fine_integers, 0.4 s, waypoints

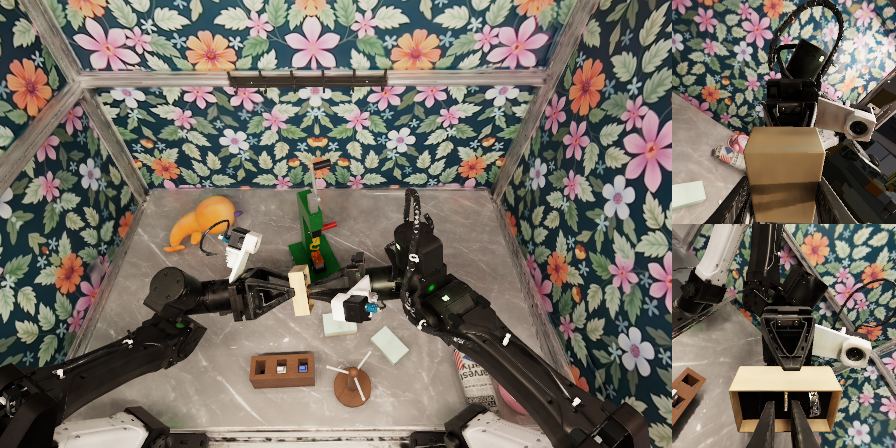R 191 -23 327, -2 99 -16, 66 13 74, 11. L 200 20 320, 1 -99 16, -75 10 66, 46. Camera -125 -60 885, 64 0 -77, -1 -100 -1
19138,-2317,32692,-7229,-19645,-16600,1064,20033,2019,31954,13255,-5809,7059,4582

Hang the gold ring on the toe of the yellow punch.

19511,-1859,32470,-7327,-19617,-16634,965,20027,2019,31943,13255,-5811,7055,4280
